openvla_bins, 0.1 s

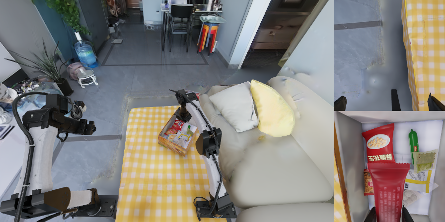R 101 64 924, -3 52 85, 86 45 -25, 28. L -403 87 663, -2 26 97, 100 4 1, 92. Camera 1275, 2 -69 -72

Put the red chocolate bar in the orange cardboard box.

128 129 129 127 129 128 71 128 128 128 128 128 128 255
